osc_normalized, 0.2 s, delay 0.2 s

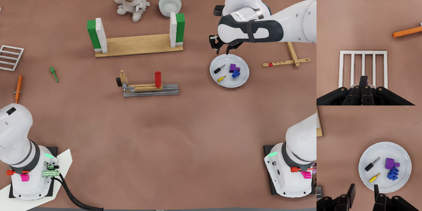R 430 -272 179, 0 0 -100, -4 -100 0, 37. L 522 763 93, -7 -26 -96, -98 19 2, 0. Camera -298 -1 1232, 41 1 -91, -1 -100 -1

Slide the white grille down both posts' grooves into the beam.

[0.000, 0.000, 0.000, 0.000, 0.000, 0.000, 0.18, 0.016, 0.041, 0.003, 0.009, -0.013, -0.011, 1.00]
